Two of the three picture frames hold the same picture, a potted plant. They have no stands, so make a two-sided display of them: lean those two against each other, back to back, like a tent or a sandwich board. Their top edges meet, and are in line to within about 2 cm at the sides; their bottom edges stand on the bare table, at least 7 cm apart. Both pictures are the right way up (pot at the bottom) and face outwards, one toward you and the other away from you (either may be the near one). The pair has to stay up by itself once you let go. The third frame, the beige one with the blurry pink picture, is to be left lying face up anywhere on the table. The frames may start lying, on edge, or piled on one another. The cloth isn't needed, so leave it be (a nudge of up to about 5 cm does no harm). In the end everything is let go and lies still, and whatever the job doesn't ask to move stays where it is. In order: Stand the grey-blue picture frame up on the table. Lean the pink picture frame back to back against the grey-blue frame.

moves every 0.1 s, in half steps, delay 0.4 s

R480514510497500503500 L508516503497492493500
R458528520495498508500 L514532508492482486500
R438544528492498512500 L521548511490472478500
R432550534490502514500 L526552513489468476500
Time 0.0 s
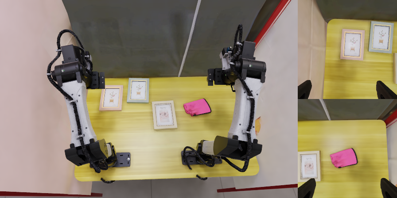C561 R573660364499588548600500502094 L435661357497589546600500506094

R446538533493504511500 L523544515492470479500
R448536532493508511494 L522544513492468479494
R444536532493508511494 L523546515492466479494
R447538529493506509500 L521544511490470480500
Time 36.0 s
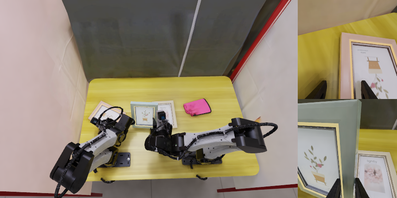C561 R505703335475536590597509524021 L433729335437559551547478585050

R504504500 L492500495497498508500
R504504500 L492500495497498508500
R504504500 L490498495497498508500
R504504500 L492500495497498508500
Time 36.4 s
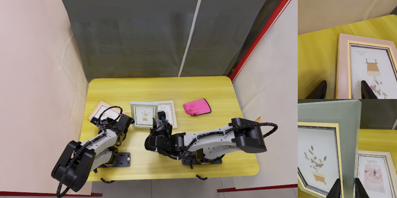C561 R505703335475536590597509524021 L433730336437558552547476585050

R504504499 L492500495497498508500
R504504499 L492500495497498508500
R504504500 L492500495498498507500
R504504500 L492498495498498505500
R504504499 L492498495498498505500
R504504499 L492500495498498505500
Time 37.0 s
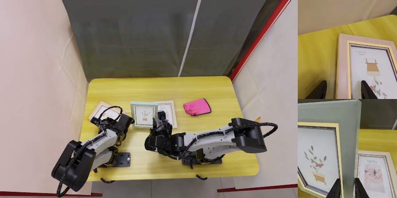C561 R505703335475536590597509524021 L433730336437558552547476585050

R504504500 L492500495496498506500
R504504500 L492500495496498506500
R504504500 L492500495
R504504499 L492498497
R504504499 L492498497
R504504500 L492498495
R504504500 L492498497
R504504499 L492498497
R504504499 L492498495
R504504500 L492498497
R504504500 L492498497
R504504499 L492498495
R504504499 L492498497498498505492
R504504499 L492498497498498505492
R504504500 L492498495498498505460
R504504500 L491500493496498506460
R504504500 L492502490493500505475
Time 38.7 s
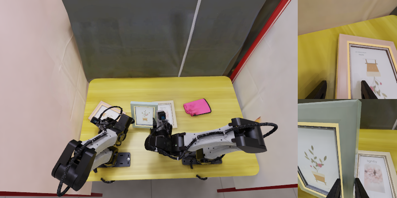C561 R505703335475536590597509524021 L433730336436557552547476585050

R504504499 L493504488491500505480
R504504499 L493504488491500505480
R504504500 L491506486489500506480
R504504500 L491502488491500505490
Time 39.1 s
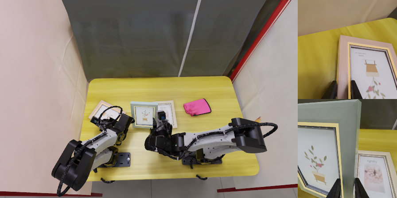C561 R505703335475536590597509524021 L433729337436556553547474584021

R504504499 L493500488491500505490
R504504499 L492500486489500506490
R504504500 L491500486489500506490
R504504500 L491502486489500506490
R504504500 L493502488489500506490
R504504499 L493502488489500506490
R504504499 L491500488489500506490
R504504500 L491502488489500506490
R504504500 L493502488489500506490
R504504499 L493500488489500506490
R504504499 L491500488489500506490
R504504500 L493502488489500506490
R504504500 L493502488489500506490
R504504499 L491502488489500506490
R504504499 L491502488489500506490
R504504500 L493502488489500506490
R504502500 L493502488489500506490
R504504499 L491502488489500506490
R504504499 L491502488489500506490
R504504500 L493500488489500506490
R504502500 L493502488489500506490
R504504500 L491502488489500506490
R504504499 L491502488489500506490
R504504499 L493500488489500506490
R504502500 L493500488489500506490
R504502500 L491502488489500506490
R504504500 L493474494494498507490
R504504499 L494446502498498507490
R504504499 L500422506492502501490
R504504499 L508404516488506496490
R504504500 L515414522477514491490
R504504500 L519434521466522489490
R504504499 L525456521459530488490
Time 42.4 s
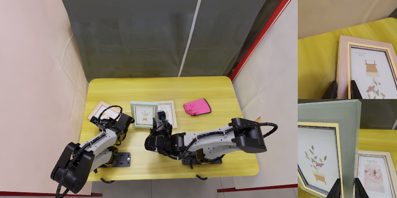C561 R505703335475536590597509524020 L432727336436557551547477585021

R504504499 L533462524458534484490
R504504500 L540464532461538481490
R504504500 L541464536462538480490
R504504500 L544466537464538477490
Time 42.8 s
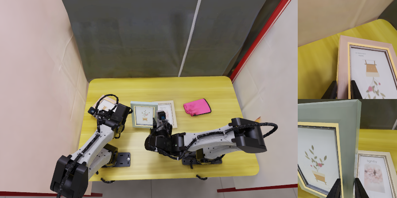C561 R505703335475536590597509524020 L435715340443565550551480584021

R504504500 L545466539464538477490
R504502500 L545464541465538475490
R504504500 L546466538465538475490
R504504500 L548468535465538475490
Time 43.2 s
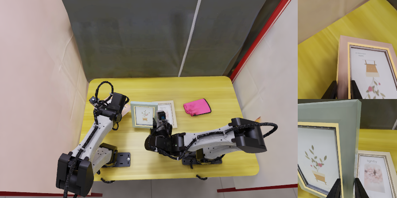C561 R505703335475536590597508524020 L440711344457580542562493578021

R504504500 L549470533464538473490
R504504500 L548472531464536473490
R504504500 L547472529463534471490
R504504500 L549472527463534471490
